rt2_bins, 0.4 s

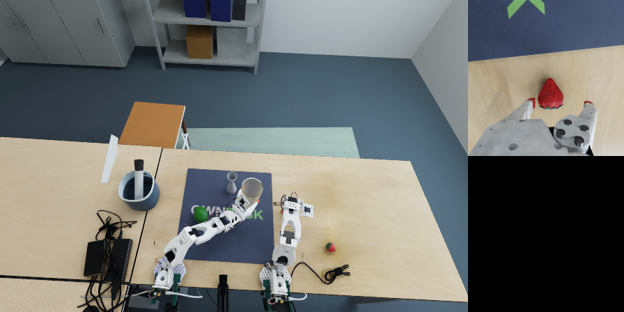R 227 -246 32, 9 -10 -99, 99 -9 10, 56. L 249 -105 89, 62 -78 0, -78 -62 -1, 71. Camera -138 -23 971, 55 0 -83, 5 -100 3

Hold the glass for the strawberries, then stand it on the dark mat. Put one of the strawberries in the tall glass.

0 131 128 121 129 132 128 232 128 128 130 128 128 128 190
